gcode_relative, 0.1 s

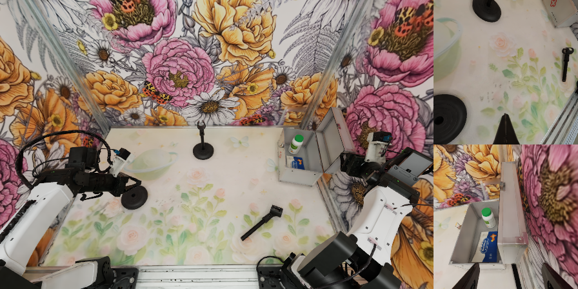R 307 -530 286, 86 -16 -49, -22 -97 -6, 71. L 269 221 192, 36 -62 -70, -53 -75 39, 0. Camera -68 -61 797, 65 -1 -76, -1 -100 0

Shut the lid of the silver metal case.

T1 G91 G1 X0.5 Y-0.1 Z-0.4 A0.0 B0.0 C0.0 S70.1
